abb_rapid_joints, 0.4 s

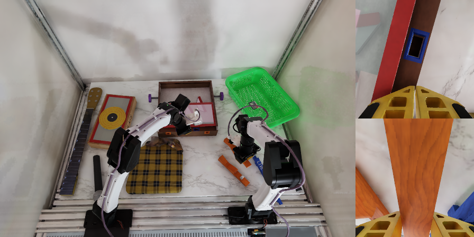R joints 4 101 62 -66 6 -26, 238 -310 44, -25 -12 -96, 49 -87 -2, 25. L joints -36 130 110 -50 16 35, 388 -47 75, 9 -42 -90, -97 -26 3, 0. Camera -104 1 986, 52 0 -85, -2 -100 -1
T_ROB_R: MoveAbsJ [4.3,100.8,62.2,-66.0,6.1,-25.8], vmax, fine, tool0;
T_ROB_R: g_MoveTo 25.5;
T_ROB_L: MoveAbsJ [-36.0,130.0,109.7,-49.6,16.4,35.4], vmax, fine, tool0;
T_ROB_L: g_MoveTo 0.0;

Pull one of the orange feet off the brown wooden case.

T_ROB_R: MoveAbsJ [4.2,101.0,61.5,-64.3,6.2,-25.9], vmax, fine, tool0;
T_ROB_R: g_MoveTo 14.5;
T_ROB_L: MoveAbsJ [-32.0,126.8,117.1,-61.3,18.6,38.8], vmax, fine, tool0;
T_ROB_L: g_MoveTo 15.0;
